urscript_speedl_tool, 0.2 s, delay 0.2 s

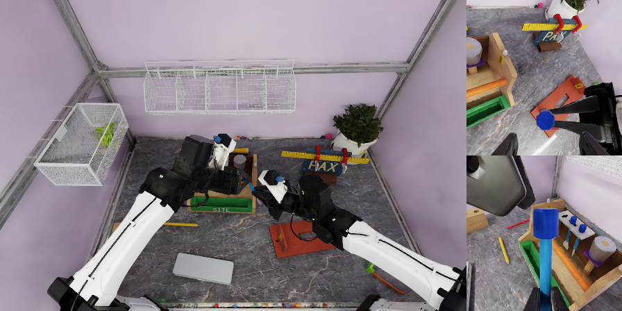R 61 626 371, -81 31 50, 52 -5 86, 9. L 7 556 373, 67 62 42, 74 -48 -48, 51. Camera 872, -1 77 64, 100 2 0

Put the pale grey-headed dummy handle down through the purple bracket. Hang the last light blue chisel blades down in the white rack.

speedl(in_tool([0.005, -0.003, 0.000, 0.02, 0.01, -0.02]), a=5) # right
rq_move(255) # right
speedl(in_tool([0.005, -0.008, 0.046, 0.00, -0.03, -0.03]), a=5) # left
rq_move(110) # left
